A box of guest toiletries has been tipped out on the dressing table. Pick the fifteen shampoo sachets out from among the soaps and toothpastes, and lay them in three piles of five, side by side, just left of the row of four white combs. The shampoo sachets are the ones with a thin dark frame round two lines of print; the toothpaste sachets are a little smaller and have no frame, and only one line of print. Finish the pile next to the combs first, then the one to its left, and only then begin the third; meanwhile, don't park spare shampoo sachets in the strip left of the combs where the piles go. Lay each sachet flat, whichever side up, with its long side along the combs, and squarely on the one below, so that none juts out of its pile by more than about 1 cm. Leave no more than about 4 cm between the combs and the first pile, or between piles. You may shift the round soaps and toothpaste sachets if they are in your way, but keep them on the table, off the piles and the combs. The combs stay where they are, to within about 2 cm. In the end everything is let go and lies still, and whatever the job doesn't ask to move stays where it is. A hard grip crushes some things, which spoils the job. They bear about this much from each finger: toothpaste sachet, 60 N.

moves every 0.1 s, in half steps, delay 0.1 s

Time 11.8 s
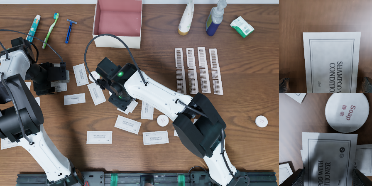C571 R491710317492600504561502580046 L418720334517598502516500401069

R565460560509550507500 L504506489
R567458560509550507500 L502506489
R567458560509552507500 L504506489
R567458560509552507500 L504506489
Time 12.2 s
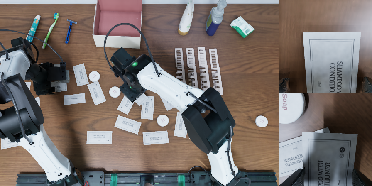C571 R502710325494600506578501563046 L418720334517598503516500401069

R567460558509550507500 L502506489
R567460558511550504500 L502506489
R567460558511550504500 L502506489
R567462560511550504500 L502506489
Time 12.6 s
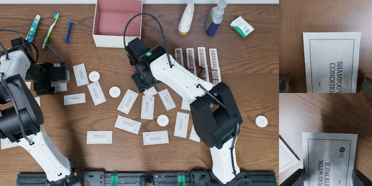C571 R513710333496600508590500543046 L418720334517598503516500401069

R567464562511550504500 L502506489
R568470564511552504500 L502506489
R564478564511552502500 L502506489
R541478550511538502500 L502506489
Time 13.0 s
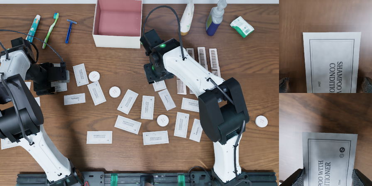C571 R523710339498599510597500524046 L418720334517598503516500401069

R534492543509532503500 L502506489
R531504539506530501500 L502506489
R526502536506526501500 L502506489
R521500531506524501500 L502506489
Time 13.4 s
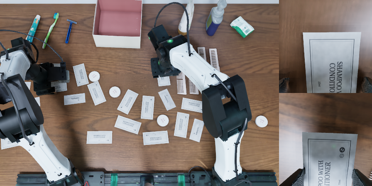C571 R529712343500599510600499508046 L418720334517598503516500401069

R513496530508520501500 L502506489
R509492527508516501500 L502506489
R510490523506514501500 L502506489
R508484523508510501500 L502506489
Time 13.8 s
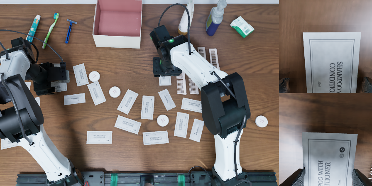C571 R530714344501599511600499503046 L418720334517598503516500401069

R508482523508510501500 L502506489
R508482521508508501500 L502506489
R506482521508508501500 L502506489
R505494519506506501500 L502506489
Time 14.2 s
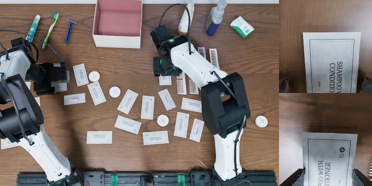C571 R530713345501599512600499501046 L418720334517598503516500401069

R502506514504504501500 L502506489
R501516506 L502506489
R502524500 L502506489
R503524493 L502506489
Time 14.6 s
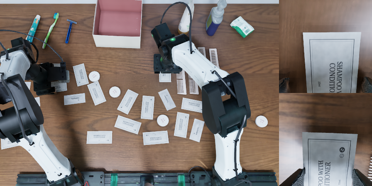C571 R530713348500599516600500499046 L418720334517598503516500401069

R504526489 L502506489
R506530487 L502506489
R507536485493500497500 L502506489
R509532482493500497500 L502506489
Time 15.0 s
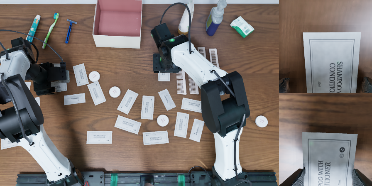C571 R529715349499599517600501499046 L418720334517598503516500401069

R509526480493500497500 L502506489
R509520482493500497500 L502506489
R507516485493500497500 L502506489
R507516485 L502506489
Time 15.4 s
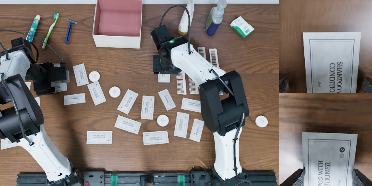C571 R530716349499599517600501499046 L418720334517598503516500401069

R507516485 L503506491
R507516485 L503506491
R505510491 L503506491
R503504495 L503506491
L503506491
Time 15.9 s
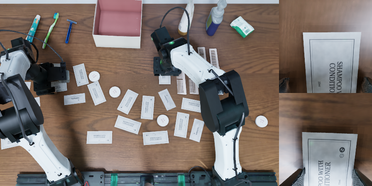C571 R530718347500599515600500499046 L418720334517598503516500401069

L503506491
L503506491
L503506491
L503506493
L503506491
R500500500500500500516 L503506493496500499472
R500500500500500500516 L503506491496500499472
R500500500500500500510 L501506494496500499487
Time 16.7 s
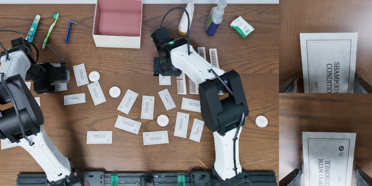C571 R530718347501599514600500499061 L419720334517598503516500401046

L501506494496500501495
L501506494498500500495
L499506494498500500495
R495458507511500504500 L496470503507500503505
R493418515520500509500 L492436514517500507500
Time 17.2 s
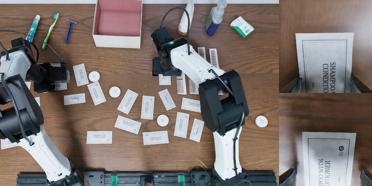C571 R531718347501599514600499499062 L419720334517598503516500401046

R494408513517500507500 L494424511515498506500
R492402514515500507500 L494412513513498506500
R498418498509504505500 L503408520511488504500
R500430488507506503500 L509404531513478504500
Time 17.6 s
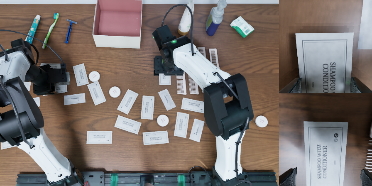C571 R532712345501599513600499499062 L421716329519598497518494402046

R501438471507508503500 L531410541515472506500
R504448453509508503500 L548420545517468505500
R507464436507508503500 L564434544517464505500
R506474430507508503500 L573446536515462506500
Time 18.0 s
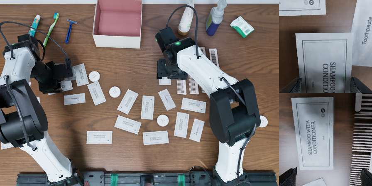C571 R535709338503599511600498494062 L428712330518598497528492404046

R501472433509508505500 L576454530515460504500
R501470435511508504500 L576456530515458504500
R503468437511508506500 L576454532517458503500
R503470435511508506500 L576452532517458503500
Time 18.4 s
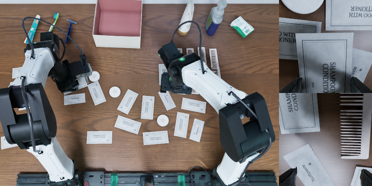C571 R538709324504599509599496490062 L442711331516599498542491410046

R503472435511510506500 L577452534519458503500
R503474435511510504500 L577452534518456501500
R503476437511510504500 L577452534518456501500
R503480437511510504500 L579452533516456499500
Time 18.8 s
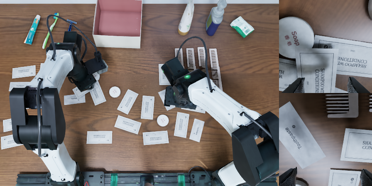C571 R541708309505599509599496485062 L458711332513599501558493419042

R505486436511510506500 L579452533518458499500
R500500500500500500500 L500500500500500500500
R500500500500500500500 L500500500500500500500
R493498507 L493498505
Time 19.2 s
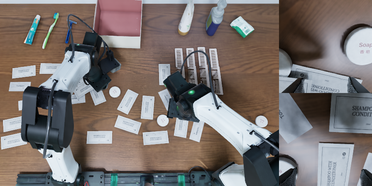C571 R543710302507599507598494482062 L465713331511599500565492425042

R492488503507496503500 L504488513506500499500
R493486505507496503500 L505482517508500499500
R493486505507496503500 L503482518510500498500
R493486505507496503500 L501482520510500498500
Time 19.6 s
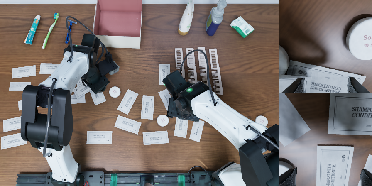C571 R543710302507599507598494482062 L465714330511599498565492425042

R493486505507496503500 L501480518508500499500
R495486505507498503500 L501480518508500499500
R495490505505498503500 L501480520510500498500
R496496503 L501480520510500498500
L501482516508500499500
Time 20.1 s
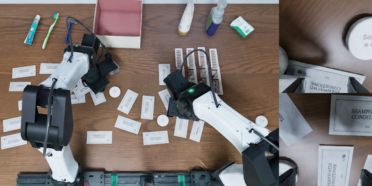C571 R543708302506599509598496482062 L465714330511599499565492425042

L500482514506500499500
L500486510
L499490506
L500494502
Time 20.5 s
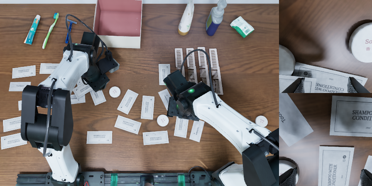C571 R543708303506599510598496483062 L465712332511599501565493424042

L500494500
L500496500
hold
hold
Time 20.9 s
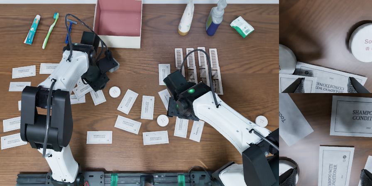C571 R543708303506599510598496483062 L465712332511599502565494424042

hold
R499490494502500502500 L501470508510500498514
R498482488 L502440514520500497510
R498480488502502502500 L502440514520500497500
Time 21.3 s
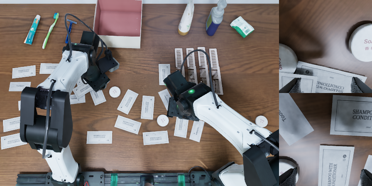C571 R543707302505599512599497484062 L466708333512599506565497424053

R502486473505504503500 L499452504510502498500
R505492457505508503500 L495474493496502501500
R506502452507510503500 L472494491494508501500
R505512461507512503500 L453502496498516500500
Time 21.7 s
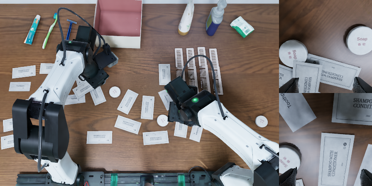C571 R542705296502599515599500485062 L465700334512599510564499424052

R506520477504512501500 L436514495502520500500
R508516488502512500500 L440518492502522498500
R506512497502510498500 L453524484499522496500
R506508499502508498500 L475526484497518496500
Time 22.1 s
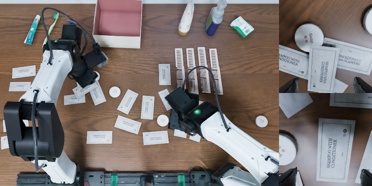C571 R543708293501599516598502483062 L454700335512599511560502420052

R504504501502508498500 L483532483497516496500
R507502503502508498500 L487534484497514494500
R505500503502506498500 L484534480495510495500
R505500503502506498500 L485532482495510495500
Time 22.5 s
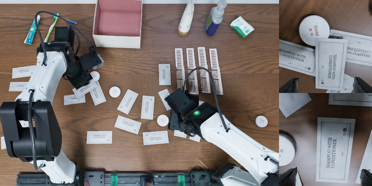C571 R543708293501599516598502482062 L451702334513598512555503417052

R505500503502506498500 L489532482495510495500
R505500503 L493530483495508495500
L497534482495506495500
L497536482495506495500
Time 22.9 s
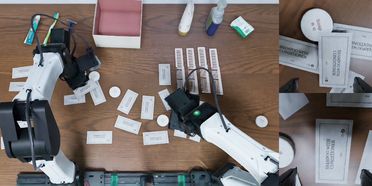C571 R543708293502598517598501480062 L449703335514598513552504415052

L497538480495506495500
L497532480493506495500
L501528482493504495500
L503526481493502495500
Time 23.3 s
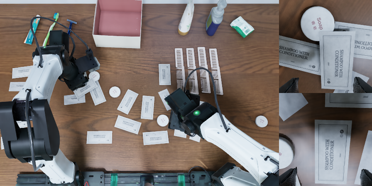C571 R543708293503598517598501480062 L448705335514598514551505414052

L503526481493502495500
L503526481493502495500
L503524483493502495500
L502520486493502495500
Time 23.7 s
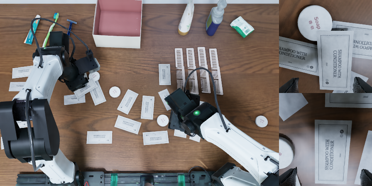C571 R543708293503598517598501480062 L449706333515598513551503414052

L501514492
L501512494
L501510496
L501510496
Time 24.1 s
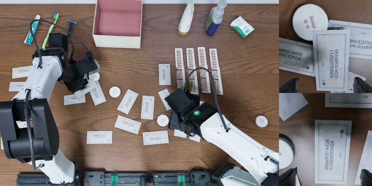C571 R543708293503598517598501480062 L449707333517598512550502413052

L499510496
L500508498
L500504498
hold
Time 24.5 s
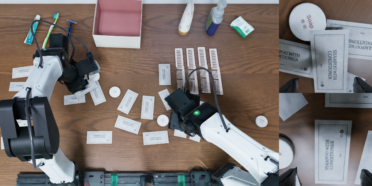C571 R543708293503598517598501480062 L449708332517598510550501413052

hold
hold
L500514498501498494510
L500526498500496486510
L502534498499496482506
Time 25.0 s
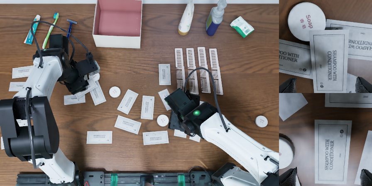C571 R543708293503598517598501480062 L448710332519598511551500414061

L504526499501498484500
L508512501502500489500
L506502501503500493500
L505500503
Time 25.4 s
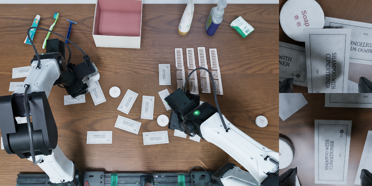C571 R543708293503598517598501480062 L448713331525596510552496415062

L503500504
L501504504
L501510504
L500516502
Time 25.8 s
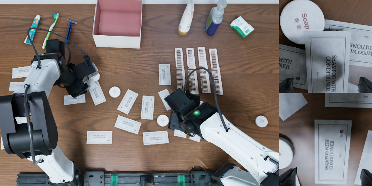C571 R543708293503598517598501480062 L449714332525596512552496415062

L502518500
L502518500
L500516500
L500512500
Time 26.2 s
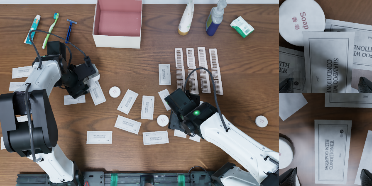C571 R543708293503598517598501480062 L449717332525596511552496415062

L502506500
hold
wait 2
L500504502
L500510502
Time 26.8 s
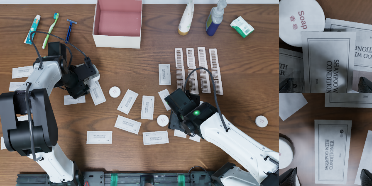C571 R543708293503598517598501480062 L449717332525596512552496415062

L500508500
L502506498
hold
hold
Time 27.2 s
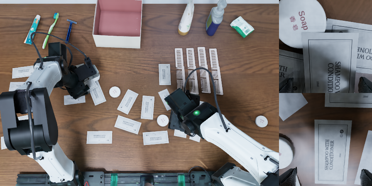C571 R543708293503598517598501480062 L449718332526596512552496415062

L500502498498500500479
L500502498498500500479
L500502498500500500489
L500500500500500500495
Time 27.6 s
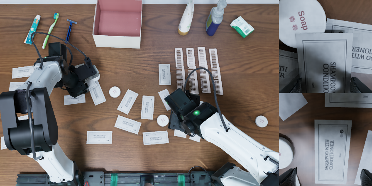C571 R543708293503598517598501480062 L449718332526596512552496415046

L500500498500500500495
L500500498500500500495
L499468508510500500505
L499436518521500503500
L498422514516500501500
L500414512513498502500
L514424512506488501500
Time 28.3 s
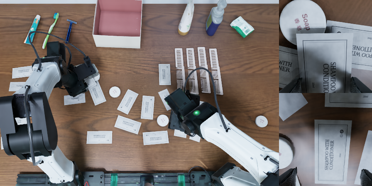C571 R543708293503598517598501480062 L449714330526596512552497415046

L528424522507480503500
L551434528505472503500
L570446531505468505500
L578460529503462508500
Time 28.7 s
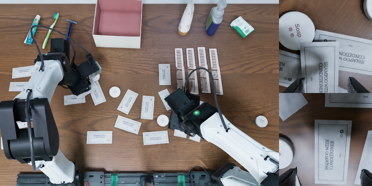C571 R543708293503598517598501480062 L456709331525596511559494419042

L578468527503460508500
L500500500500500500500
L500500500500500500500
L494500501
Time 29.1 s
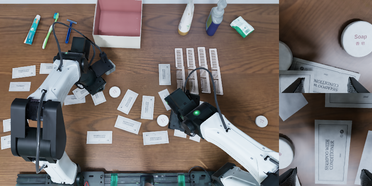C571 R543708293503598517598501480062 L462710330523597510565492424042

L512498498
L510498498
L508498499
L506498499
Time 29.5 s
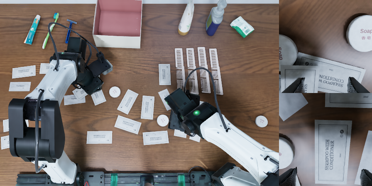C571 R543708293503598517598501480062 L463710330523597510564492424042

L498486500501502504521
L488476502501504506521
L469474507504506510510
L456470518510508510500
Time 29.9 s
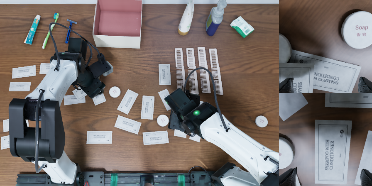C571 R543708293503598517598501480062 L463710328522597506563490423062

L452470527512508510500
L460470525512506510500
L466478526512506510500
L470486523512506508500
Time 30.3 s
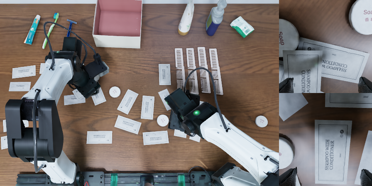C571 R543708293503598517598501480062 L458709328520598506561493421062

L469488521510504509500
L469492518510504509500
L475494519507502507500
L476500516507502507500
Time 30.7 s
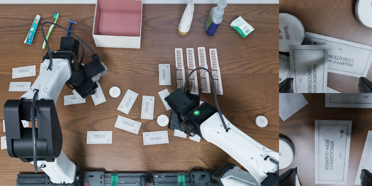C571 R543708293503598517598501480062 L456709329518598507560495420062

L478504514505502507500
L480506512505502507500
L483506507503502506500
L485502505503500506500
